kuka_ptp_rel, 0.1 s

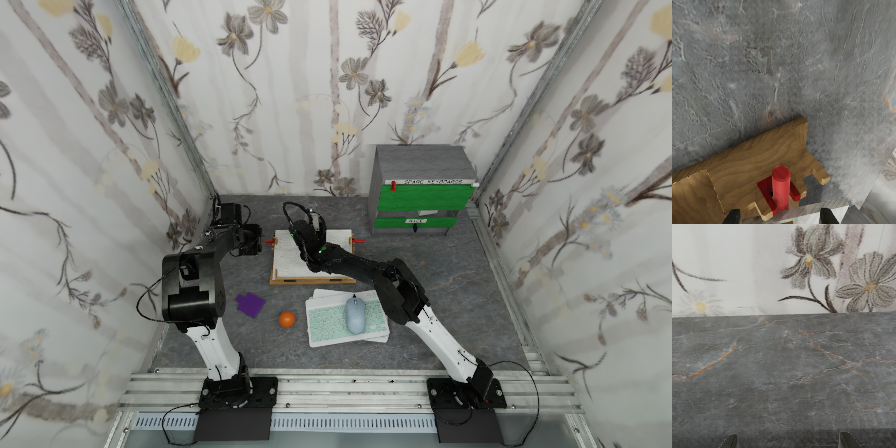R joints 51 150 124 1 46 22, 514 134 117, 95 3 -32, 2 -100 -4, 44. L joints 7 107 71 -22 20 -86, 451 309 82, 51 -27 -82, 85 2 53, 35. Camera -107 61 878, 63 -1 -78, 0 -100 2

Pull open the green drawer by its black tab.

R: GRIP(44.7)
